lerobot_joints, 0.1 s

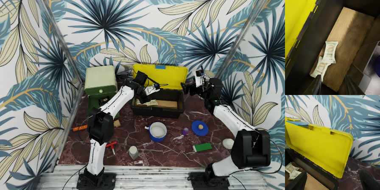R joints 1 89 63 11 -23 -6, 486 -229 277, 88 41 -25, 42 -91 0, 89. L joints -29 121 112 -51 11 38, 446 21 167, 31 -41 -85, -92 -37 -16, 39. Camera -102 68 904, 61 -2 -79, -1 -100 1
{"right_j1.pos": 1.3, "right_j2.pos": 88.7, "right_j3.pos": 63.2, "right_j4.pos": 10.9, "right_j5.pos": -23.3, "right_j6.pos": -6.1, "right_grip.pos": 100, "left_j1.pos": -28.6, "left_j2.pos": 120.6, "left_j3.pos": 111.8, "left_j4.pos": -50.7, "left_j5.pos": 11.2, "left_j6.pos": 38.2, "left_grip.pos": 43}

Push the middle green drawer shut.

{"right_j1.pos": 1.3, "right_j2.pos": 88.7, "right_j3.pos": 63.2, "right_j4.pos": 10.9, "right_j5.pos": -23.3, "right_j6.pos": -6.1, "right_grip.pos": 100, "left_j1.pos": -27.8, "left_j2.pos": 106.8, "left_j3.pos": 98.0, "left_j4.pos": -42.5, "left_j5.pos": 7.0, "left_j6.pos": 29.8, "left_grip.pos": 37}
